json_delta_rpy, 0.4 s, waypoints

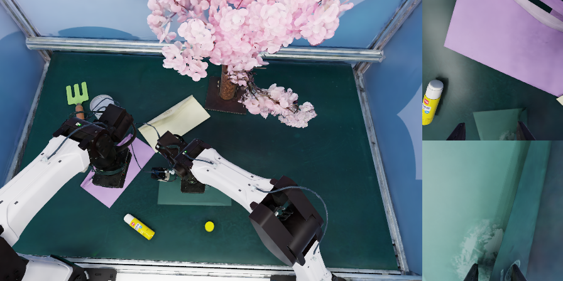R 286 11 25, 12 0 -99, 99 0 12, 30. L 261 204 110, -1 -1 -100, 99 -10 -1, 45. Camera 41 -32 843, 42 0 -91, 4 -100 2

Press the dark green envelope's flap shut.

{"right": {"position": {"x": -18.5, "y": -7.0, "z": -23.0}, "rotation": {"roll": -2.3, "pitch": 16.1, "yaw": 0.2}}, "left": {"position": {"x": 0.0, "y": 0.0, "z": -0.1}, "rotation": {"roll": 0.0, "pitch": 0.1, "yaw": 0.0}, "grip": 0.48}}
